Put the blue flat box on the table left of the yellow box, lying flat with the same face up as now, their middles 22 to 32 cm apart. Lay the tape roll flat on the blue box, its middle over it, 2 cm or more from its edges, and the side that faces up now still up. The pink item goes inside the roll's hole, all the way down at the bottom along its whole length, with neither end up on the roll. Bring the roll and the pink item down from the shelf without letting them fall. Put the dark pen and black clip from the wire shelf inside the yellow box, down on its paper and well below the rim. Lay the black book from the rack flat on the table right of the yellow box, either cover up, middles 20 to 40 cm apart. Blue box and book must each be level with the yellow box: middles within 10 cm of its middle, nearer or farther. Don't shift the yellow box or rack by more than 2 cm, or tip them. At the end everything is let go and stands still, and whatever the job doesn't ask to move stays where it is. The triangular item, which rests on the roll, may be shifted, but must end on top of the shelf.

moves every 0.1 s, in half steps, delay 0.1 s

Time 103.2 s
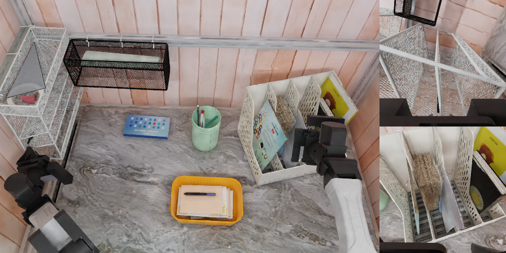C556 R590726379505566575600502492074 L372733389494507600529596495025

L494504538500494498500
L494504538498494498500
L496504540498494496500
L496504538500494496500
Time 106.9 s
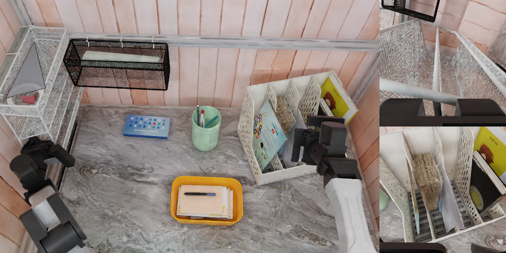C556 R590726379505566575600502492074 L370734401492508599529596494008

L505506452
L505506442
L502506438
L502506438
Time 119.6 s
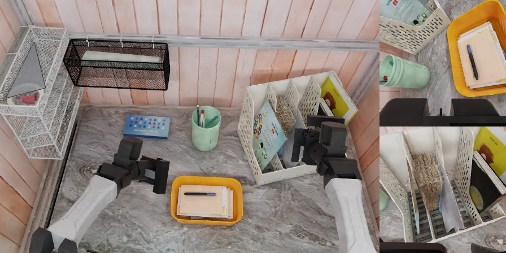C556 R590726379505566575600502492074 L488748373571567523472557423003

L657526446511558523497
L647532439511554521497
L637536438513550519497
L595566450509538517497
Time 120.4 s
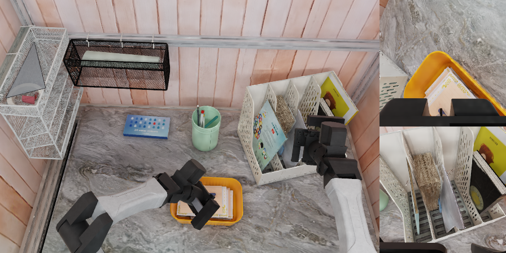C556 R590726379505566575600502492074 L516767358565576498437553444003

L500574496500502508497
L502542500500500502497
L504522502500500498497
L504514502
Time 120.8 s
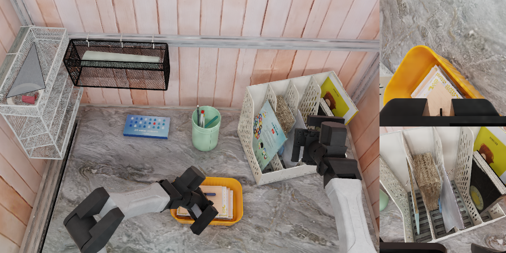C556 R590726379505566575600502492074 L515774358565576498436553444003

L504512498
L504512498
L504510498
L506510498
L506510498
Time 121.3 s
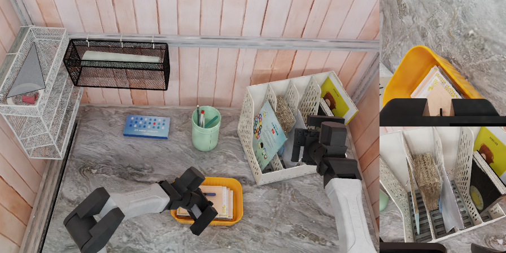C556 R590726379505566575600502492074 L515774358565576498437554444003

L504510498
L502510496
L502508498
hold
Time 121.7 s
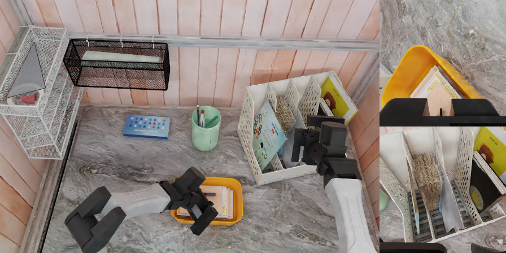C556 R590726379505566575600502492074 L515775358565576498436553444003

hold
hold
L502498500500500500518
L502498500500500500518
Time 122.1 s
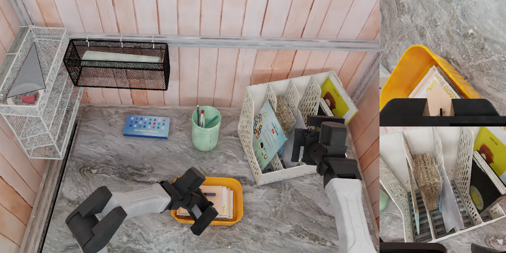C556 R590726379505566575600502492074 L515776358565576498436553444005

L500498502500500500515
hold
hold
hold
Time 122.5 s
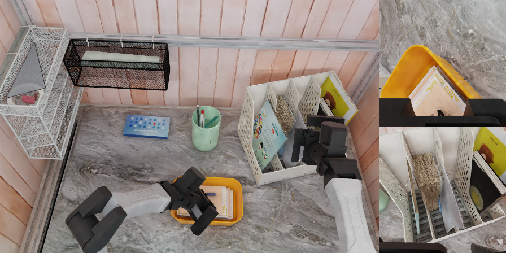C556 R590726379505566575600502492074 L515776357565576498436553444021

hold
L510472507504500496500
L519448515508500492500
L515424517507500490500
L511402517509500489500
L505382512509500489500
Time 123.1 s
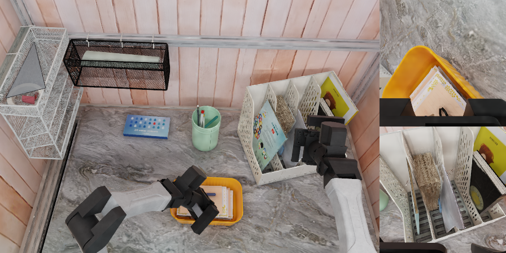C556 R590726379505566575600502492074 L515773357563577496435550443021

L503366514511500485500
L499398510509500489500
L492442506506500496500
L492472504
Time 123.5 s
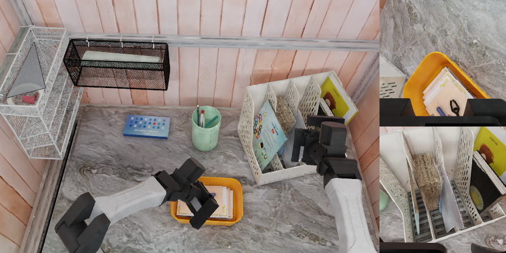C556 R590726379505566575600502492074 L514761356563577495435550443021

L496476506
L501472510506500494500
L501472510506500494500
L503472510508500494500
L503472510508500494500
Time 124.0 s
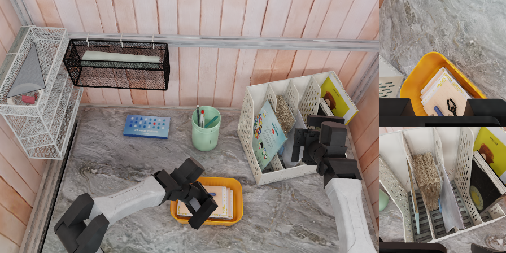C556 R590726379505566575600502492074 L513761356563577495435550443021

L502472508506500496500
L502476508506500496500
L502482508504500496500
L502490504
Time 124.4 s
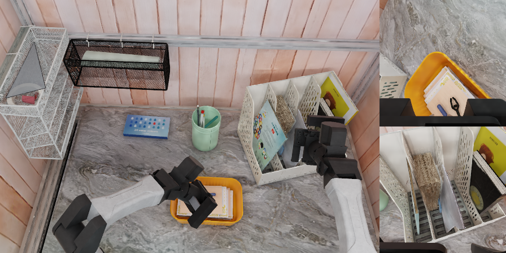C556 R590726379505566575600502492074 L513759357564576497436552444021

L502496502
hold
hold
hold
L486512507496490498479
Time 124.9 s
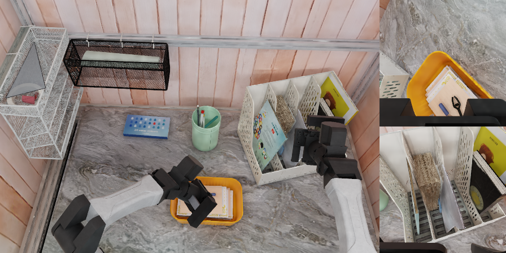C556 R590726379505566575600502492074 L513759357565576497436552444021

L469528512490480497479
L442536538481458487493
L419550553473442484500
L408554568466428476500
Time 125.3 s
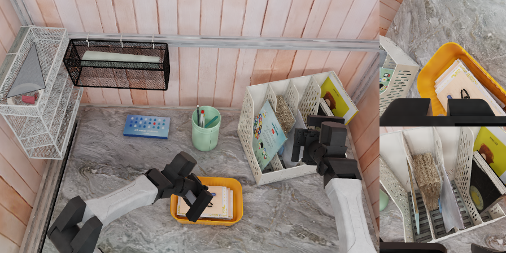C556 R590726379505566575600502492074 L509757367572568510452560435000

L406552570462422472500
L400562570456418473500
L396574570454414473500
L398578572454414469500
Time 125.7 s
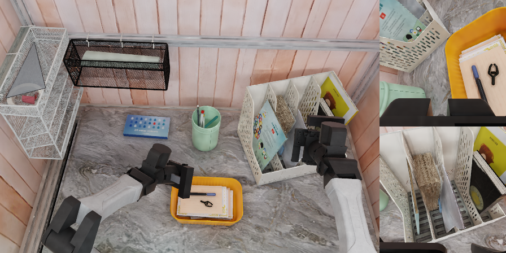C556 R590726379505566575600502492074 L495757385576553537497560420000

L400588570450414467500
L403580578452414463500
L407562588457414458500
L407560590459412458500
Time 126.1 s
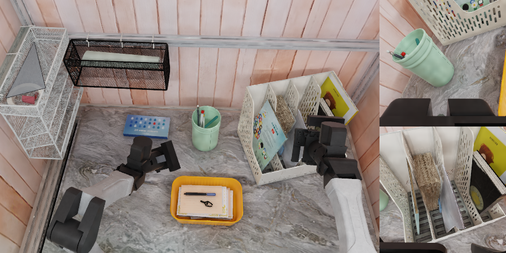C556 R590726379505566575600502492074 L481760402565543562543547423000

L407560594459412456500
L406552598463410456500
L404550600467408454500
L405550594469410456500
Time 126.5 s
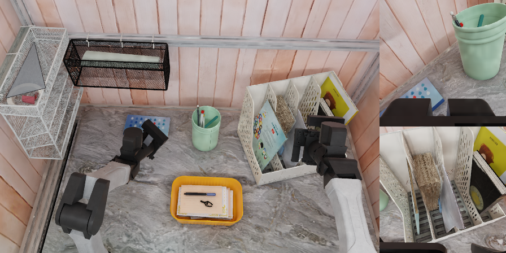C556 R590726379505566575600502492074 L468763418543541581580524445000

L409554588471414458500
L430540566478434465500
L451530547482452473500
L473528522487470483500
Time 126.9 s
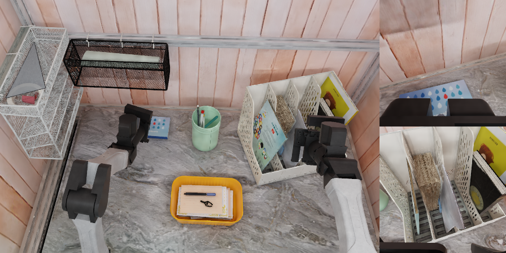C556 R590726379505566575600502492074 L457763432521541589597506475000

L486534507489482489500
L490546497488488495500
L492550494488492497500
L492548494488494499500
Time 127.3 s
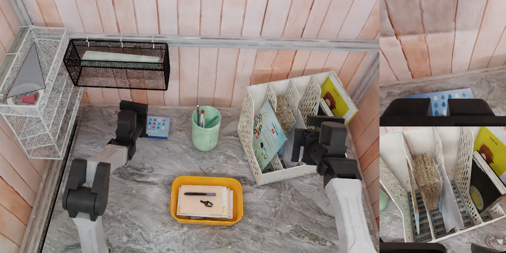C556 R590726379505566575600502492074 L457761434518540590598502480000

L492550494488494499500
L492542494490494501500
L494526496494496500500
L496512496
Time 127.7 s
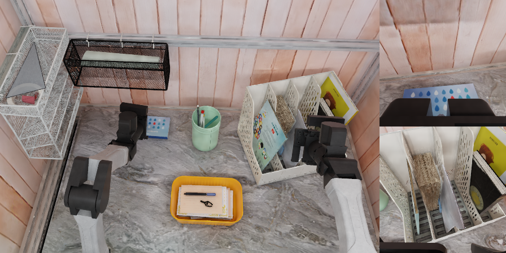C556 R590726379505566575600502492074 L456766433516544589598500482000

L498506496
L500506496
L500506496
L500506496
L502506496
L502506496
L500506496
L500506496
L500506496
L500506496
L502502498
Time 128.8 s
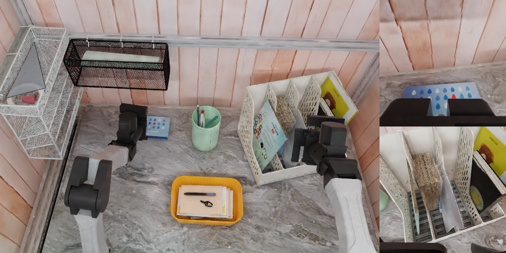C556 R590726379505566575600502492074 L456767433516544588598500483000

hold
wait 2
L503508512
L505516522
L511538543
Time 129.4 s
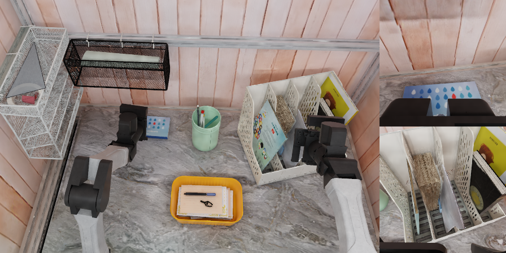C556 R590726379505566575600502492074 L456770433515545588598500483000

L514542563
L526538565508502498500
L533536552508504498500
L523552517502504500500
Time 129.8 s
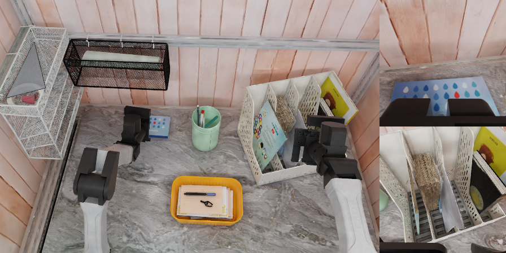C556 R590726379505566575600502492074 L457779441516544589598500483000

L513584479492504500500
L507576442488504503500
L501568412484504503500
L495568376476504503500
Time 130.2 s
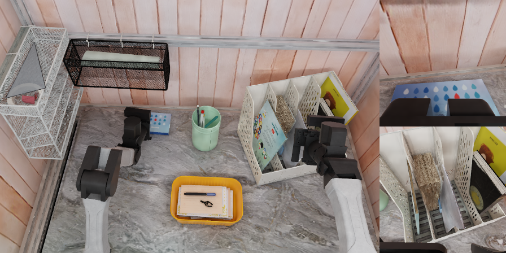C556 R590726379505566575600502492074 L457779440516535592598500482000

L491568356472504506500
L495570346466510508500
L499572342460514508500
L497568342459514511500
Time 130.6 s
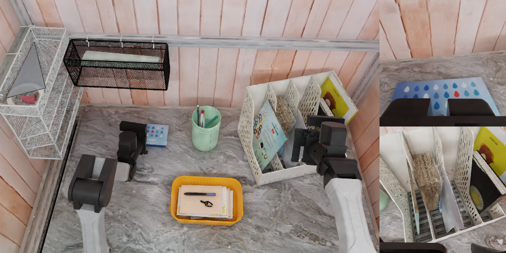C556 R590726379505566575600502492074 L454779422516540590598500482000

L494568340457512511500
L492568340455512511500
L492568338453512511500
L490568336453512511500
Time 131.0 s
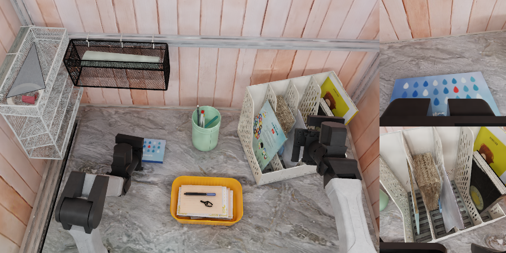C556 R590726379505566575600502492074 L452779403517551584598501480000

L490566334454510509500
L488566334454510509500
L486566333454510509500
L486566331452510509500
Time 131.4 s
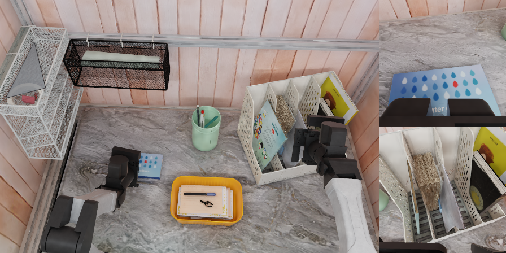C556 R590726379505566575600502492074 L449780385517561577598501478000

L484566329452510509500
L480564333453508513500
L474564335453506515500
L483542383461504510500
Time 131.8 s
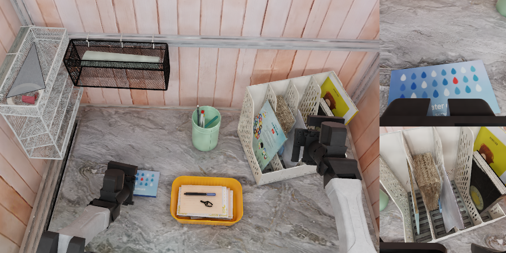C556 R590726379505566575600502492074 L447780366516571568597500476000

L490522426468500508500
L494512474474498506500
L494506506476496505500
L498480526482494503500
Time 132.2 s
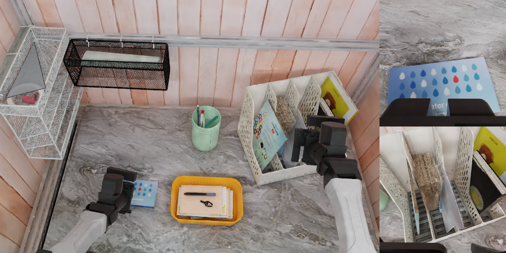C556 R590726379505566575600502492074 L446780361514581557597500476000

L502458536490496503500
L502422538502496500500
L505386542514496497500
L505390544518496497500
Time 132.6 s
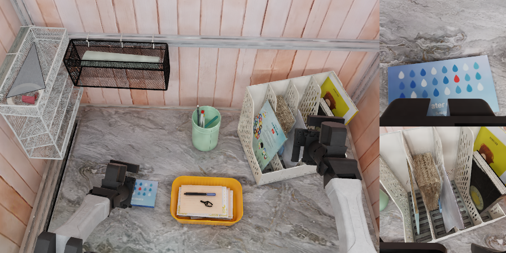C556 R590726379505566575600502492074 L446775362512586550597500477000

L504408538516496497500
L502438526512496497500
L501456520510498497500
L501464518510498497500
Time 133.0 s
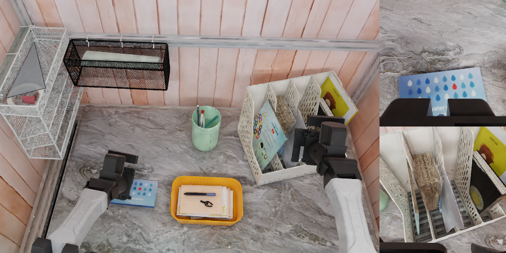C556 R590726379505566575600502492074 L446768364512584552597500477000

L501464518510498497500
L501464518510498497500
L501464518510498497500
L501468516510498497500
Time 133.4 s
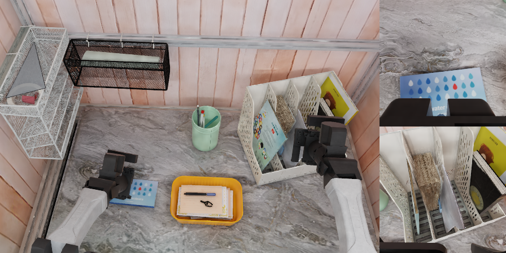C556 R590726379505566575600502492074 L446767365512584553598500478000

L501480510506498500500
L500490504
hold
hold
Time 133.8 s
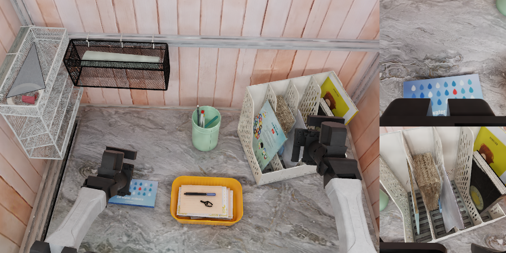C556 R590726379505566575600502492074 L446764367512582555598500479000

hold
hold
L502478504508504506523
L504458508515508511523
L497410522531506520517
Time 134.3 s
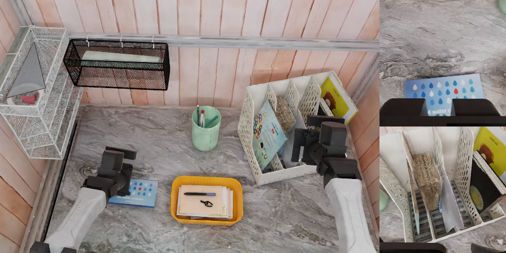C556 R590726379505566575600502492074 L446760367510580559598503479024

L490372533544502529500
L478342541556498537500
L471328544561494542500
L456344543547488553500
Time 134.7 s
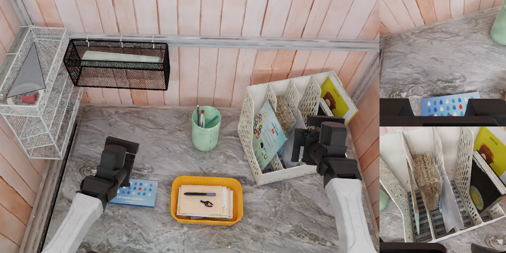C556 R590726379505566575600502492074 L446738373502562578596521481022

L449358545536484564500
L433374544517476581500
L422388541502468592500
L406392540492458601500
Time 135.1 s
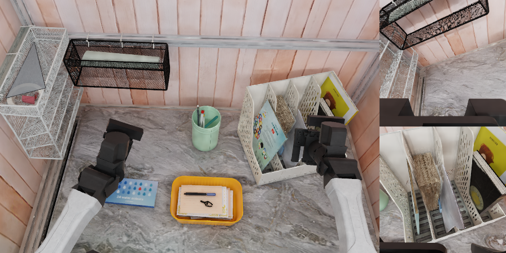C556 R590726379505566575600502492074 L438713381477544587585552496022

L398388536490454605500
L398386532484452605500
L402386528478454603500
L402396528469456590500
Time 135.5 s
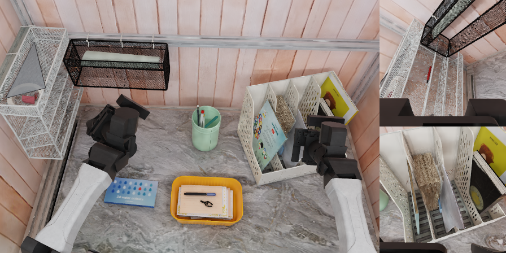C556 R590726379505566575600502492074 L425694390441523578552585514022

L403408526457458579500
L414428533449466559500
L424442539447472543500
L444458529460480526500
